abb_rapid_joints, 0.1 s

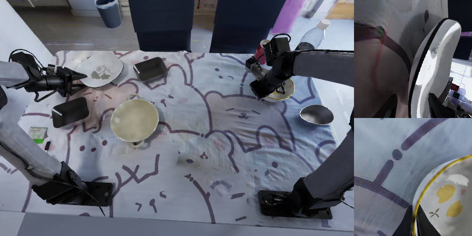R joints 9 108 69 -33 6 -24, 401 -285 33, 31 -5 -95, 48 -85 20, 6. L joints 31 119 71 -18 48 -31, 431 442 36, 60 -50 -63, 48 -40 78, 44. Camera -32 5 617, 46 5 -89, 5 -100 -3
T_ROB_R: MoveAbsJ [8.5,107.8,69.5,-33.5,6.1,-23.6], vmax, fine, tool0;
T_ROB_R: g_MoveTo 5.5;
T_ROB_L: MoveAbsJ [30.5,118.7,70.9,-18.4,47.5,-30.5], vmax, fine, tool0;
T_ROB_L: g_MoveTo 44.0;

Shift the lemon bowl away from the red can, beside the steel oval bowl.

T_ROB_R: MoveAbsJ [9.1,100.7,76.1,-44.1,6.4,-22.4], vmax, fine, tool0;
T_ROB_R: g_MoveTo 0.0;
T_ROB_L: g_MoveTo 43.2;
